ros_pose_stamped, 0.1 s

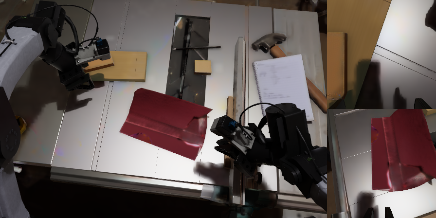R 218 -142 126, 31 67 -68, 90 -43 -1, 13. L 439 205 80, 8 -36 -93, -95 -31 4, 73. Camera -1 -2 849, 40 -1 -92, -1 -100 0
right_pose: {position: {x: 0.2185, y: -0.1422, z: 0.1256}, orientation: {x: -0.776, y: -0.487, z: -0.336, w: 0.220}}
right_gripper: {position: 0.0132}
left_pose: {position: {x: 0.4391, y: 0.2053, z: 0.0801}, orientation: {x: 0.796, y: -0.574, z: 0.142, w: 0.125}}
left_gripper: {position: 0.0734}

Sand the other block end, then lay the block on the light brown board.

right_pose: {position: {x: 0.2185, y: -0.1422, z: 0.1256}, orientation: {x: -0.775, y: -0.488, z: -0.336, w: 0.220}}
right_gripper: {position: 0.0123}
left_pose: {position: {x: 0.4316, y: 0.2087, z: 0.0912}, orientation: {x: 0.799, y: -0.573, z: 0.142, w: 0.114}}
left_gripper: {position: 0.0743}
